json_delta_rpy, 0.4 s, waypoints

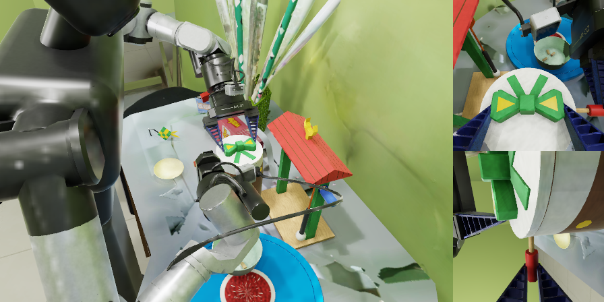R 230 54 212, -2 94 -35, 3 -35 -94, 14. L 332 79 240, 11 -81 -57, -99 -14 -1, 84. Camera 169 -611 851, 14 73 -67, 98 -19 0

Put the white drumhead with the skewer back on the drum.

{"right": {"position": {"x": 10.4, "y": 0.2, "z": -0.1}, "rotation": {"roll": -0.1, "pitch": -0.3, "yaw": -0.3}, "grip": 0.00}, "left": {"position": {"x": -5.7, "y": -1.0, "z": -2.9}, "rotation": {"roll": 0.2, "pitch": 0.7, "yaw": -0.7}, "grip": 0.68}}
